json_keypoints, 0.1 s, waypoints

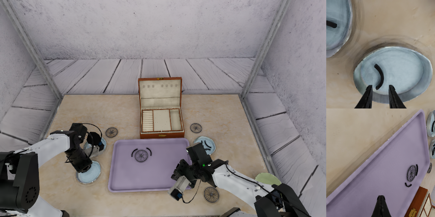R 200 -108 64, 16 62 -77, 45 64 62, 0. L 257 291 34, 0 1 -100, -72 -69 0, 24. Camera -120 -51 869, 66 -2 -75, -1 -100 1
{"right": {"points": [180.1, -182.3, 155.6, 195.3, -114.0, 57.6, 204.3, -101.1, 70.0]}, "left": {"points": [257.2, 289.7, 153.7, 240.8, 275.6, 33.6, 272.5, 306.1, 33.8]}}

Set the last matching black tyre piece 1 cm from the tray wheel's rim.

{"right": {"points": [179.3, -181.9, 155.5, 195.2, -114.3, 57.2, 204.3, -101.5, 69.5]}, "left": {"points": [258.0, 287.3, 147.6, 242.4, 272.6, 27.4, 273.9, 303.8, 27.7]}}
